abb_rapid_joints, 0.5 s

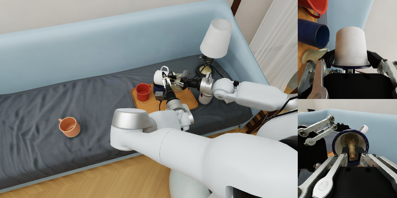R joints -35 70 -27 74 25 2 -3, 593 113 202, 66 71 -24, 74 -66 13, 20. L joints 7 -56 85 -83 152 -30 63, 607 126 197, 99 -12 -11, 13 19 97, 83. Camera 12 406 974, 52 -17 -84, -31 -95 0
T_ROB_R: MoveAbsJ [-35.0,70.4,-27.0,73.7,24.7,2.4,-3.1], vmax, fine, tool0;
T_ROB_R: g_MoveTo 20.2;
T_ROB_L: MoveAbsJ [6.8,-56.4,85.5,-82.7,152.2,-29.8,63.2], vmax, fine, tool0;
T_ROB_L: g_MoveTo 82.7;

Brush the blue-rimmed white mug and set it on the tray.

T_ROB_R: MoveAbsJ [-45.5,80.0,-6.5,74.0,65.1,-13.9,-6.0], vmax, fine, tool0;
T_ROB_R: g_MoveTo 0.0;
T_ROB_L: MoveAbsJ [6.8,-56.3,85.6,-82.9,152.3,-29.5,63.1], vmax, fine, tool0;
T_ROB_L: g_MoveTo 42.2;
